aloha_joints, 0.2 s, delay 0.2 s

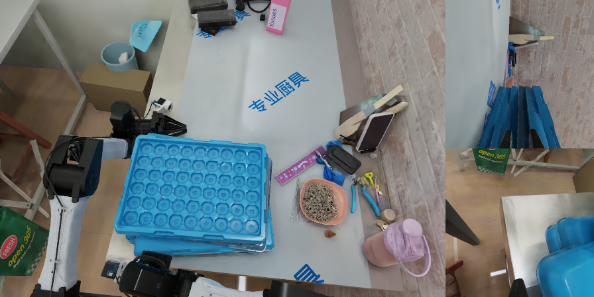R joints 80 114 64 0 11 -8, 114 167 42, 29 60 -74, 96 -18 23, 0. L joints -2 154 94 56 83 -89, 520 117 60, 8 -100 -1, 3 -1 100, 17. Camera 48 -32 826, 48 2 -88, 9 -100 2
[-0.043, 2.679, 1.645, 0.981, 1.443, -1.556, 0.18, 1.404, 1.987, 1.124, 0.005, 0.190, -0.142, 0.00]

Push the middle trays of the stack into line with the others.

[-0.030, 2.609, 1.486, 1.092, 1.461, -1.564, 0.16, 1.314, 2.104, 1.222, 0.046, 0.162, -0.199, 0.15]
